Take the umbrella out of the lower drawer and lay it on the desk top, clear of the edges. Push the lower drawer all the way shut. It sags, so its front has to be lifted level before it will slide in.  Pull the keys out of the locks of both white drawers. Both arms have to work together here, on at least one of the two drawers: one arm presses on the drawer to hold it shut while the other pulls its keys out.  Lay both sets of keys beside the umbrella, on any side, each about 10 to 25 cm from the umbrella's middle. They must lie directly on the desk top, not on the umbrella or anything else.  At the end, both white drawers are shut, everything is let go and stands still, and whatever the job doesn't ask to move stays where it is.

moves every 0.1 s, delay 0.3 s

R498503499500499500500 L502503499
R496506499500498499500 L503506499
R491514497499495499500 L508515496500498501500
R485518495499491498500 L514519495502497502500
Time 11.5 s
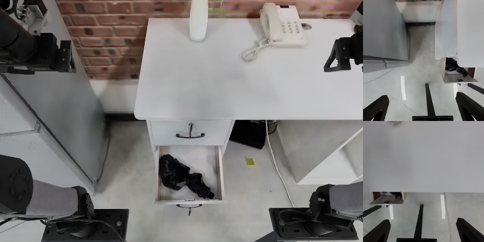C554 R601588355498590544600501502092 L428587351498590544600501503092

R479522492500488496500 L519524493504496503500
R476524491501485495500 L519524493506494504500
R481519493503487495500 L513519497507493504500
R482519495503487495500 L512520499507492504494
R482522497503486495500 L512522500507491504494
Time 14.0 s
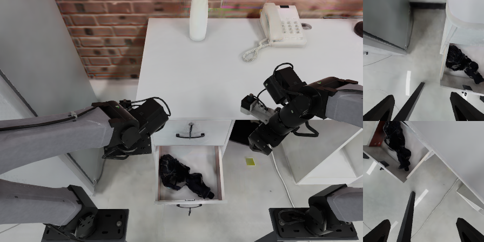C554 R561646338489597520568493573092 L464649334474588540596519521077

R477535497500487496500 L516533494506492504500
R482529497501489497500 L510527495506493504500
R482529499502491498500 L511525495507494502494
R481529501504492499500 L512526495509496501494
R477536501503491498500 L514533492508497503500
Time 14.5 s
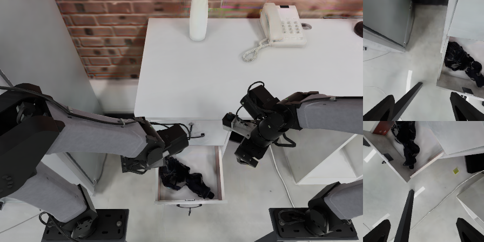C554 R554657336490598515558493582092 L471661331470586540594521527077

R482529500503493499500 L509526494507498503500
R482529504505495500500 L509525494508499501500
R480530506506497501500 L513525495510500500500
R477537505506496501500 L515531491511503501500
R482529504505498501500 L510525493509502501500
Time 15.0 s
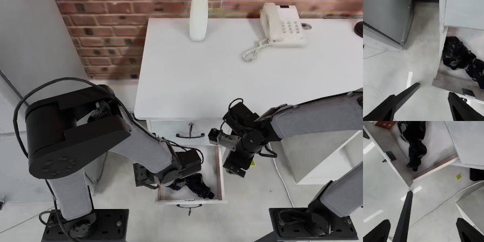C554 R547670335489598515548492587092 L478674327468584543593520529071

R482528507506500502500 L513523495511503499493
R479529510508502503500 L516524495512505497493
R478537509508502503500 L518531492513508498500
R481529508507502503500 L515524494511506498500
R479527511508503505500 L518523496512506496500
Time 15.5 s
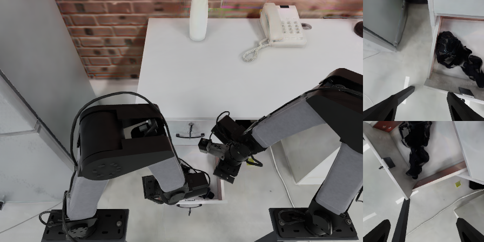C554 R540683336488597519543488589092 L483687321472581551595518525065

R475527514509504506500 L521524495514507495500
R473534514509503505500 L521530492515510496500
R475526514508503505500 L515523493513508498500
R472523517510503506500 L515522495513508497493
R470524518510504507500 L518523495514508496493
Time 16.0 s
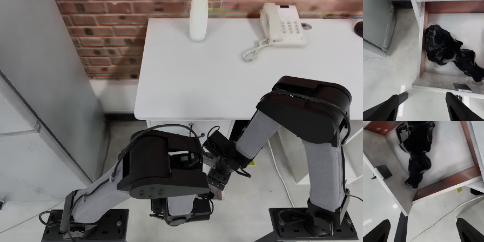C554 R535699335487596523544485589092 L490701316481577561598513514065

R469532516510503506500 L518529492514510497500
R476526512508503505500 L512522493513509498500
R478522512508503504500 L512521494513509497500
R478520512508503505500 L513522494514509497500
R477524513508503505500 L515529491515511498500
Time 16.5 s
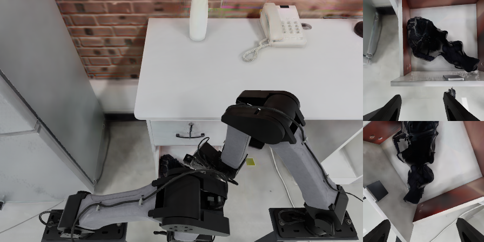C554 R527712338483594530545480587092 L497714311494571570600507502058

R483520509506503503500 L509521494513508499500
R486517507506503502500 L507518495513508499494
R486514508506503503500 L507515497513507499494
R487514507505503503500 L506517497513508499500
R491513505504503502500 L503512498512507500500
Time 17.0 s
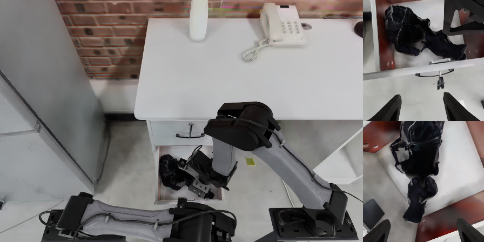C554 R521720341480591536547477585092 L504725306506565576600502491055

R493509505504503501500 L501508500511506501500
R493507504504502501500 L500506501511505501500
R494506504503502501500 L500505500510505501500
R495506503503502501500 L497504501510505502500
R496505503 L496503502509504503500
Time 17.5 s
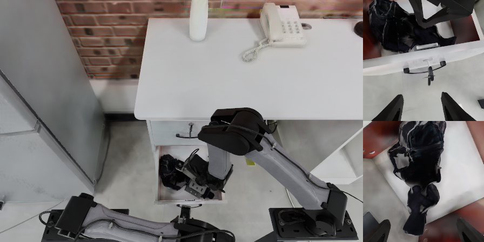C554 R518724342479590539548475584092 L508733303514559579599498484053

R497505502 L495502503509503503500
R497504502 L495502502509504503500
R497504502 L495502502509504504500
R497503502 L493501503509504504500
R497503502 L492499504508503504500
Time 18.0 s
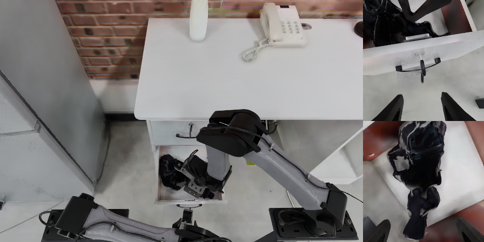C554 R518725342478589540549475584092 L510736301518557580598496481053

R498503501 L491497505508502504500
L492496505508502504500
L492496505508502504500
L491496505508502505500
L490497504506502505500
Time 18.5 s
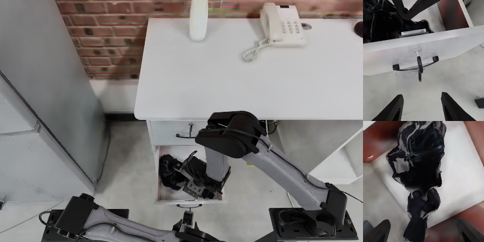C554 R517726342479589541549473583092 L511738301519556581598496480053

L491497504505501505500
L494497503503501504500
L495498502502500503500
L497500501
hold
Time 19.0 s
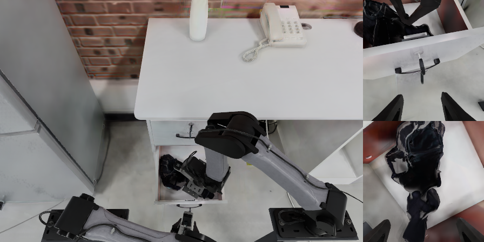C554 R517726343479588542550473582092 L510737302520551584597500478053

hold
hold
hold
hold
R499507502 L502502502
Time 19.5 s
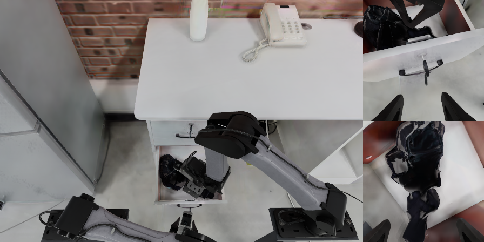C554 R517726343479588542550473582092 L509736302518550584597502477053

R499513505 L502503505499499500500
R497525511 L505505511499497499500
R498534514 L508507516499496499500
R497534515 L510507517499495498500
R500534516 L511508520499495498500
R500533518 L512509520499496497500
R500530515 L511510520499498497500
